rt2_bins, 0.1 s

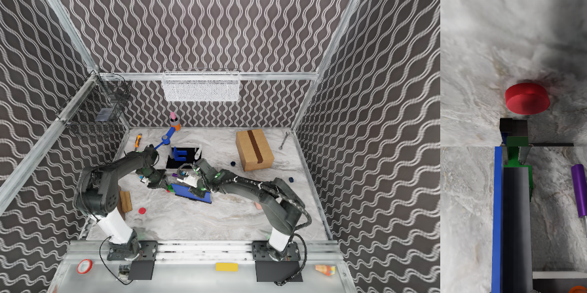R 247 71 109, 15 63 -76, 97 -24 0, 22. L 281 207 47, -11 -41 -91, 97 -24 -1, 12. Camera -105 -61 883, 62 0 -79, 0 -100 1

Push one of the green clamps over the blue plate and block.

0 128 128 128 128 128 128 225 128 127 128 128 128 128 255
